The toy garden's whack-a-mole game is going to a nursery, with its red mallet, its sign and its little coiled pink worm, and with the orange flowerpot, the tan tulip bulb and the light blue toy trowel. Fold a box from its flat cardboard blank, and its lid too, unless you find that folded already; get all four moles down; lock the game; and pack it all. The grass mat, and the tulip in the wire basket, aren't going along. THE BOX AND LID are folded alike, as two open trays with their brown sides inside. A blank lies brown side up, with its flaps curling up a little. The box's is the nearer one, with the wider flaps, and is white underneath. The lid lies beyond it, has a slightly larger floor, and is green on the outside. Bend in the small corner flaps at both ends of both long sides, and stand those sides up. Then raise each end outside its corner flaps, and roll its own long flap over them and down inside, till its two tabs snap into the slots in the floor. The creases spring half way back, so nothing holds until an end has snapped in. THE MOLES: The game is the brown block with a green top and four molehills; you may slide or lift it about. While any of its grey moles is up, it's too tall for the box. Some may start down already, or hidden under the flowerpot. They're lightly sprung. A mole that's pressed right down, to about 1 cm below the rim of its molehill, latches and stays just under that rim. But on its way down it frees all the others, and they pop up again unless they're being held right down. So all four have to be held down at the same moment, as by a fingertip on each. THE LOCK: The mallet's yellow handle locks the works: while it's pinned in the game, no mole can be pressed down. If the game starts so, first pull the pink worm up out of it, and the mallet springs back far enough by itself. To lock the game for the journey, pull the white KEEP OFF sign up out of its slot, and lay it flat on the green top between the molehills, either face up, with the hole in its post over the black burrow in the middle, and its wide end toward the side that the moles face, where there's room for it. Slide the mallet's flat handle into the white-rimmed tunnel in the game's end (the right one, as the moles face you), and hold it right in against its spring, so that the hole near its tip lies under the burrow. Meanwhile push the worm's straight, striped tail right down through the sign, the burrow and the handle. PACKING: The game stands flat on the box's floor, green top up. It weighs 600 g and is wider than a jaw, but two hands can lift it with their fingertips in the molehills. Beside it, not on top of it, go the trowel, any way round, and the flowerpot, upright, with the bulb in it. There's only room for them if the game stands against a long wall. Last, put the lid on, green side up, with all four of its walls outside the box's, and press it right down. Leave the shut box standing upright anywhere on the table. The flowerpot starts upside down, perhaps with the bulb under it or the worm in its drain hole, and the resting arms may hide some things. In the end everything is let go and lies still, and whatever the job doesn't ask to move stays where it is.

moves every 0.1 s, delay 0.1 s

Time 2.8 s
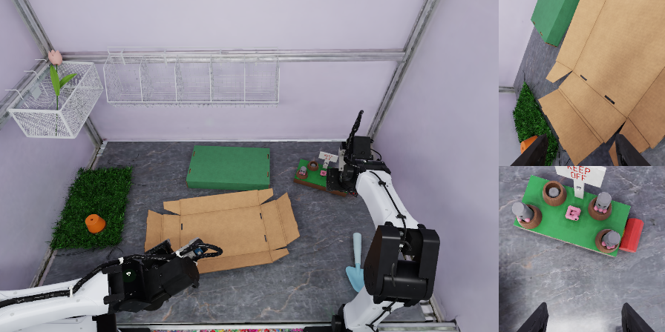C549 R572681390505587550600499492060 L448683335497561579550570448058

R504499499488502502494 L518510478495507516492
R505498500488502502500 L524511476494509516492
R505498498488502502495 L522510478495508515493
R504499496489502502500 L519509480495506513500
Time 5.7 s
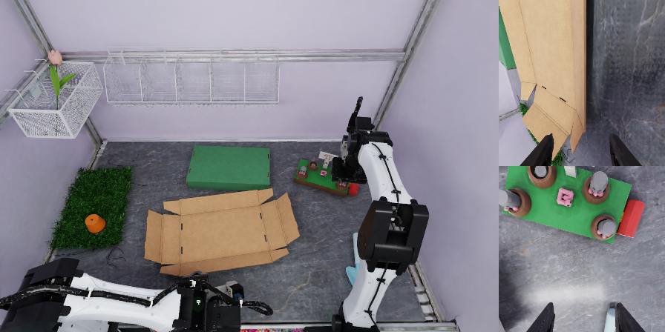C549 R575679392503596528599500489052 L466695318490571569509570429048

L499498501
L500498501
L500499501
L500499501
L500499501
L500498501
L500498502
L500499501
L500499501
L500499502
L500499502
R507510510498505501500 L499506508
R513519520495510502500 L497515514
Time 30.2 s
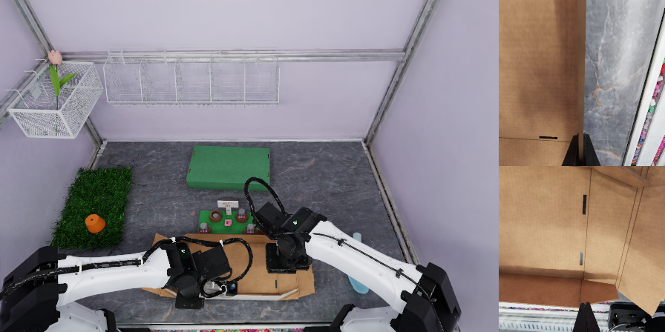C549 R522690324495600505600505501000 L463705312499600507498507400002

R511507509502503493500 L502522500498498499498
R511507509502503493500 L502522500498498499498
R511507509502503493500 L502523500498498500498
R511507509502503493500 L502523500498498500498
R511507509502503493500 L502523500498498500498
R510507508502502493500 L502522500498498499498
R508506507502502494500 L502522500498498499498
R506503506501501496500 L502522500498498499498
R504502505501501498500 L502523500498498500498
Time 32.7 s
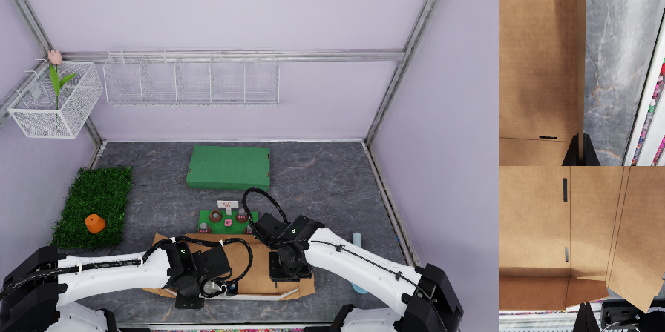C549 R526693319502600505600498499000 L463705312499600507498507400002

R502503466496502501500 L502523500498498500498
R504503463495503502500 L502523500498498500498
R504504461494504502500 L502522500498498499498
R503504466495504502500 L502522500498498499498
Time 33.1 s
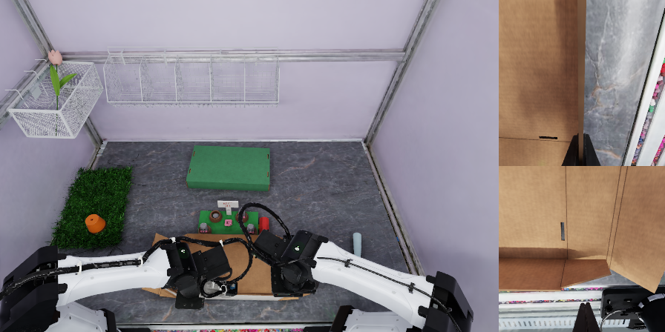C549 R527695309502600503600498500000 L463705312499600507498507400002

R502511478496504502500 L502523500498498500498
R501519490497505501500 L502523500498498500498
R500527493497503501500 L502523500498498500498
R495528497498502503500 L502522500498498499498
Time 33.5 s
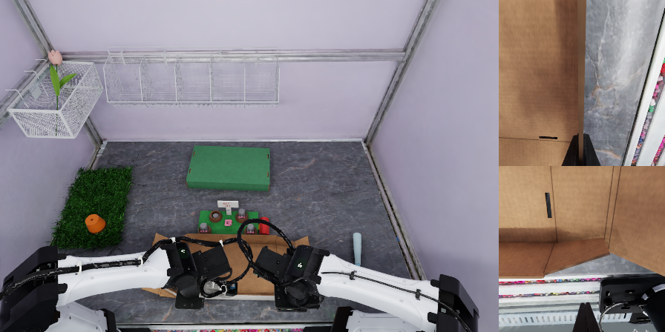C549 R530700303505600499600495498000 L463705312499600507498507400002

R492519509499501504500 L502522500498498499498
R491509520500501504500 L502522500498498499498
R491501529500500505500 L502523500498498500498
R492498533500498505500 L502523500498498500498
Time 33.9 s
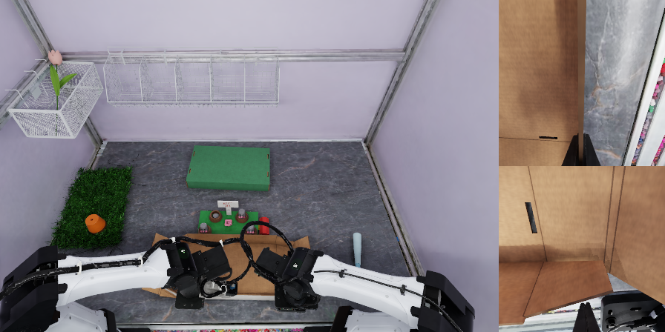C549 R530706307506600498600494493000 L463705312499600507498507400002

R490495536501496505500 L502523500498498500498
R489494537502495505500 L502522500498498499498
R489495537502494505500 L502522500498498499498
R490495538502494505500 L502522500498498499498
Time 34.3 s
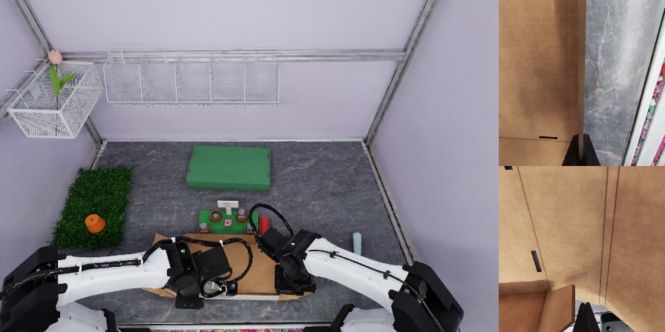C549 R531706317505600496600494493000 L463705312499600507498507400002

R491485540502495505500 L502523500498498500498
R491475541502495505500 L502523500498498500498
R492468540502495504500 L502523500498498500498
R495466537501495503500 L502522500498498499498
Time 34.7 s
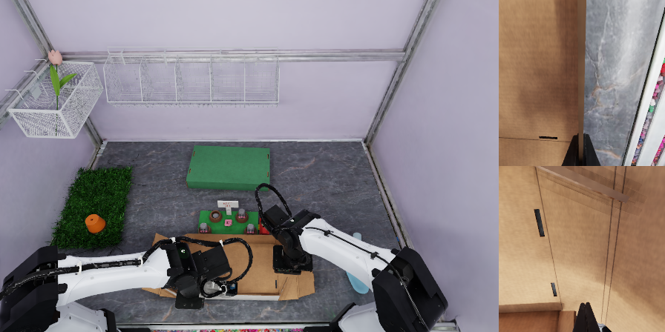C549 R528701332501600500600499493000 L463705312499600507498507400002

R499478534498496501500 L502522500498498499498
R501488536497496500500 L502523500498498500498
R501496525497496500500 L502523500498498500498
R499497527498496501500 L502523500498498500498
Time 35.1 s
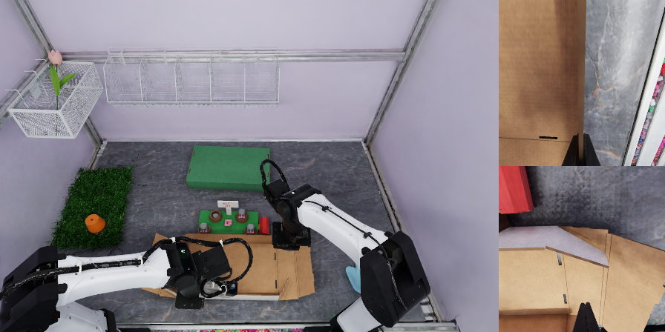C549 R529697344502600499600498494000 L463705312499600507498507400002

R498495533499496502500 L502522500498498499498
R497494530500497502500 L502522500498498499498
R497495533500498502500 L502522500498498499498
R497496534500497502500 L502523500498498500498
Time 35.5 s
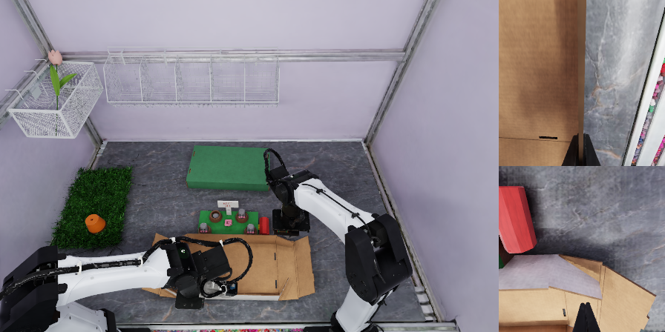C549 R530697353502600498600498495000 L463705312499600507498507400002

R496495530500498502500 L502523500498498500498
R497506519500498502500 L502523500498498500498
R497515506500498502500 L502522500498498499498
R496523503500498502500 L502522500498498499498
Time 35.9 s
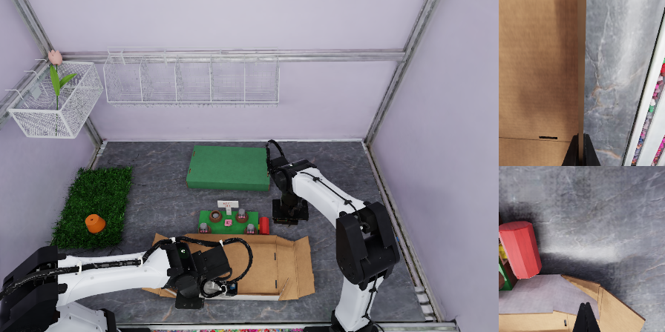C549 R530698360502600498600498495000 L463705312499600507498507400002

R496530503 L502523500498498500498
R495523498 L502523500498498500498
R494513494501499503500 L502523500498498500498
R493503490502499503500 L502522500498498499498
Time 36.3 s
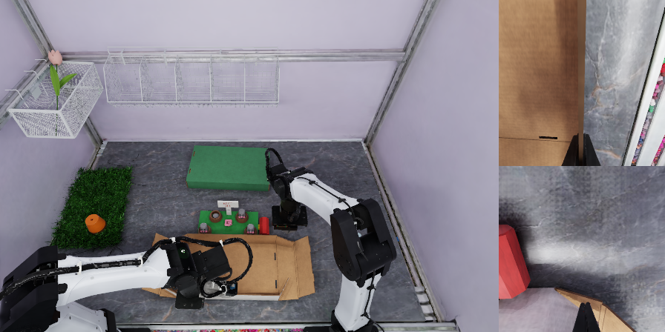C549 R531706358504600495600496496000 L463705312499600507498507400002

R493498488503499503500 L502522500498498499498
R492493481504499504500 L502522500498498499498
R491491474504500504500 L502523500498498500498
R491492469503500504500 L502523500498498500498
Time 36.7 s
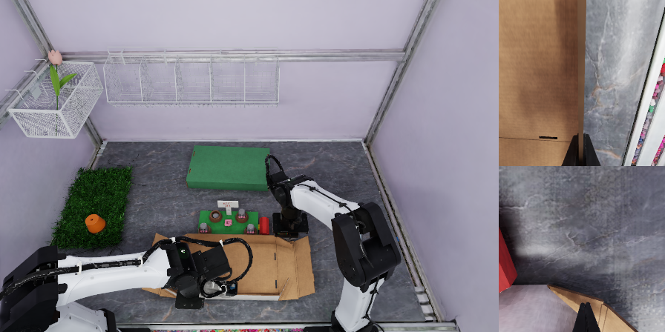C549 R531707353503600497600497497000 L463705312499600507498507400002

R491494467502501503500 L502523500498498500498
R492496466501501503500 L502522500498498499498
R493496466501501503500 L502522500498498499498
R501482471502501503500 L502523500498498500498
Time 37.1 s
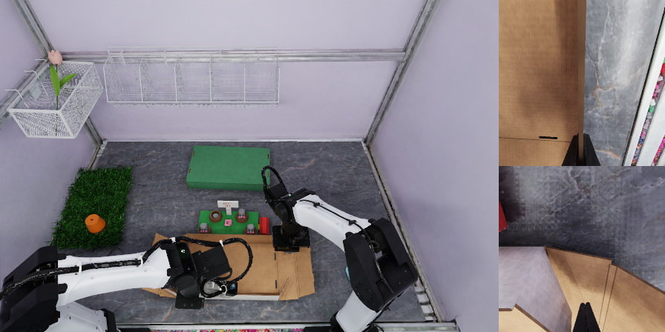C549 R530706341504600496600496498000 L463705312499600507498507400002

R509468476502502503500 L502523500498498500498
R516458478501502503500 L502523500498498500498
R522455474 L502522500498498499498
R516468480 L502522500498498499498
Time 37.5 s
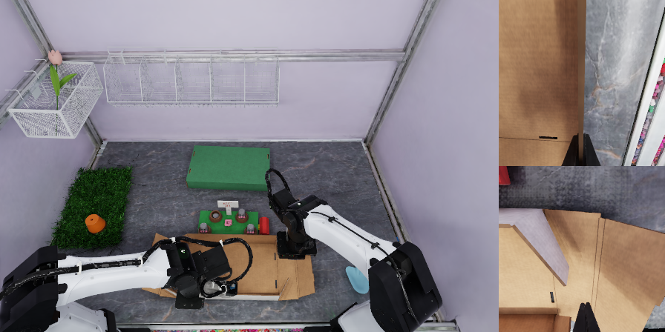C549 R534697335501600500600499496000 L463705312499600507498507400002

R508479487 L502522500498498499498
R502491493 L502523500498498500498
R499494496 L502523500498498500498
R498494499 L502523500498498500498
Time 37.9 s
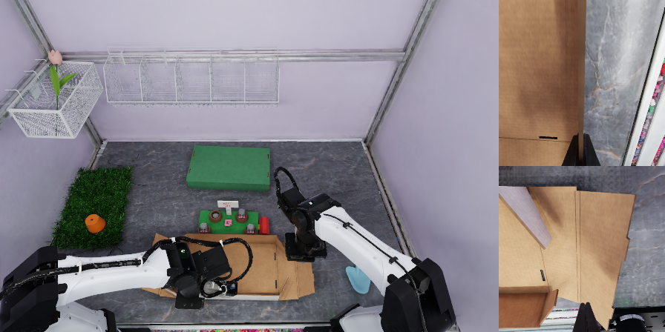C549 R537693332502600498600498496000 L463705312499600507498507400002

R497494500 L502522500498498499498
R497494501 L502522500498498499498
R497494501 L502523500498498500498
R497494501 L502523500498498500498
R497494501 L502523500498498500498
R497494501 L502522500498498499498
R497494501 L502522500498498499498
R497495500 L502522500498498499498
R497497500 L502523500498498500498
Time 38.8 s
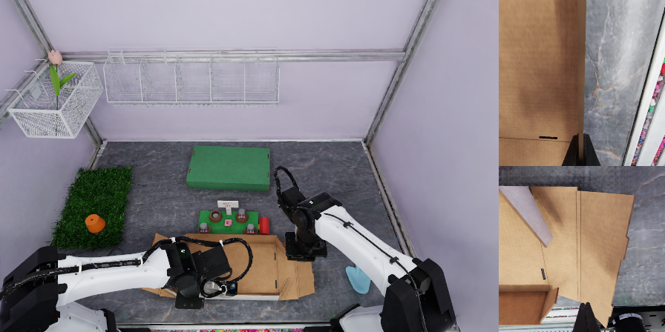C549 R537692332502600498600498497000 L463705312499600507498507400002

R498498499 L502523500498498500498
R498498500 L502523500498498500498
R498498500 L502522500498498499498
R498498500 L502522500498498499498
R498498500 L502522500498498500498
R498498500 L502523500498498500498
R498498500 L502523500498498500498
R499498500 L502522500498498499498
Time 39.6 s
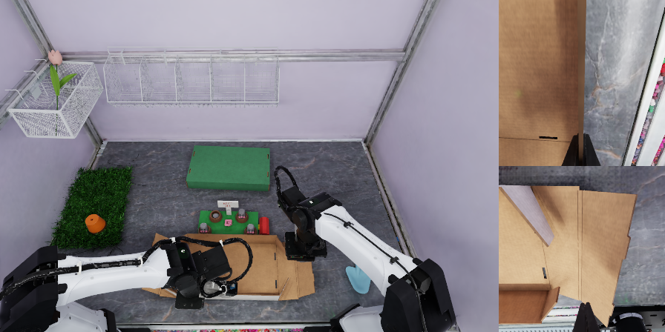C549 R536692332501600498600499497000 L463705312499600507498507400002

L502522500498498499498
L502522500498498500498
L502523500498498500498
L502523500498498500498
R514499500501500505500 L502522500498498499498
R529500499501500510500 L502522500498498499498
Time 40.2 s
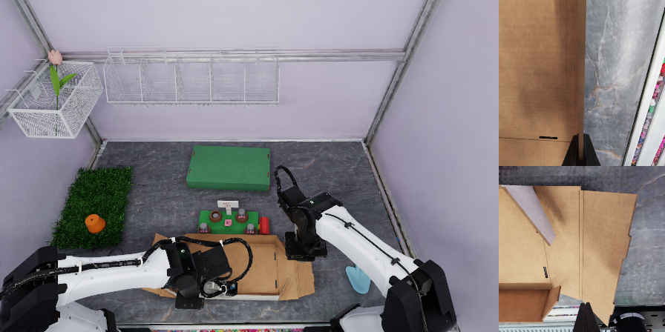C549 R537691332499600498600501497000 L463705312499600507498507400002

R532501498501500511500 L502522500498498500498
R534506493499496512500 L502523500498498500498
R532508492498493514500 L502523500498498500498
R527509491497492513500 L502522500498498499498
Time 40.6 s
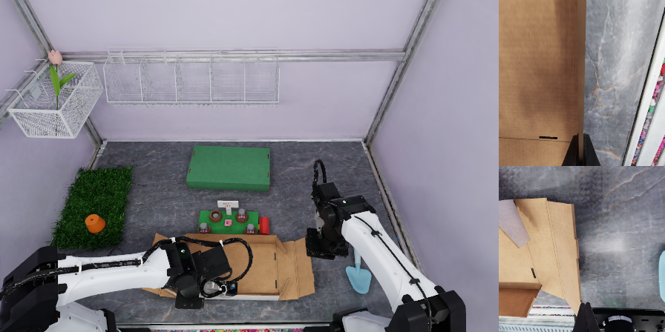C549 R551690333488599502599512490000 L463705312499600507498507400002

R515517492498491512500 L502522500498498499498
R500526492499489513500 L502522500498498499498
R496534493499492513500 L502523500498498500498
R497536498500495514500 L502523500498498500498
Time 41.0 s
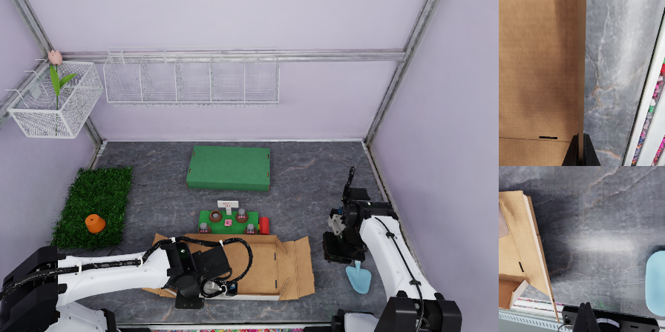C549 R556695330477597499597523493000 L463705312499600507498507400002

R497536502501496513500 L502523500498498500498
R498536504502496514500 L502522500498498500498
R490527504503496516514 L502522500498498499498
R483517504503497518509 L502522500498498499498
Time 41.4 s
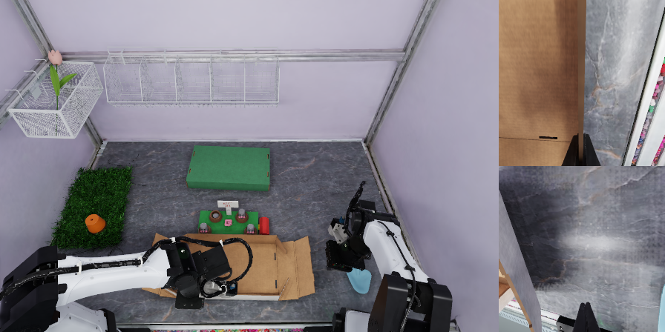C549 R557705330465594498594535493002 L463705312499600507498507400002

R476509504504497520513 L502522500498498499498
R474506502503498521505 L502523500498498500498
R474503499501499523517 L502523500498498500498
R475499498500499524513 L502523500498498500498
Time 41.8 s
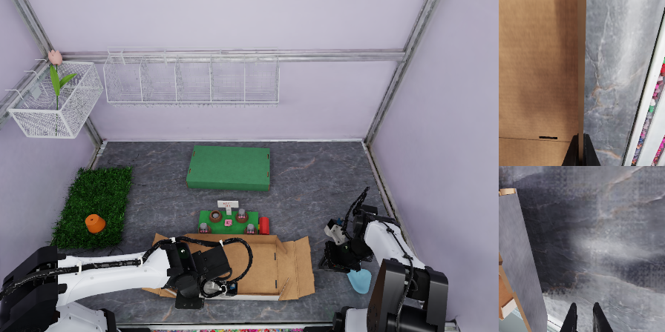C549 R552706332450587501587550496020 L463705312499600507498507400002

R476496498500499526519 L502522500498498500498
R476494497500499526513 L502522500498498499498
R474495495500499527514 L502522500498498499498
R472496494500499526508 L502522500498498499498
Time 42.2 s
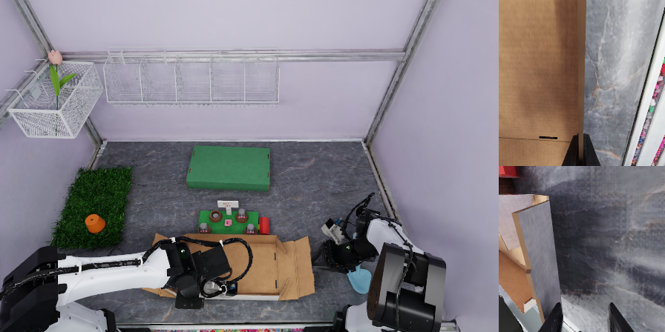C549 R547705333434575503575566498042 L463705312499600507498507400002

R470497493499499527511 L502523500498498500498
R470497493499500527508 L502523500498498500498
R465498495499501526508 L502523500498498500498
R461498497500501524505 L502522500498498500498
